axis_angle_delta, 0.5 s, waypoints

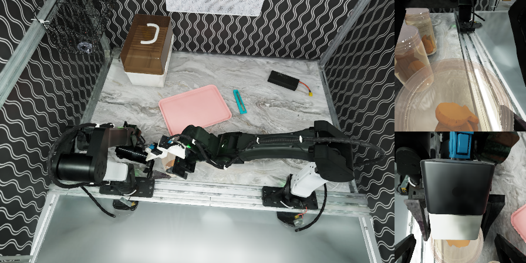R 82 135 137, 8 72 -69, 99 -12 -1, 93. L 81 145 75, -12 -93 -34, -99 12 2, 93. Camera -199 42 856, 48 2 -88, 7 -100 2

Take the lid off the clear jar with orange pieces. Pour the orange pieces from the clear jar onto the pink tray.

right position: 0.3 0.6 -0.5; rotation: -0.08 -0.04 -1.00 1.3
left position: 0.3 0.1 -0.1; rotation: 0.01 -1.00 0.08 1.4
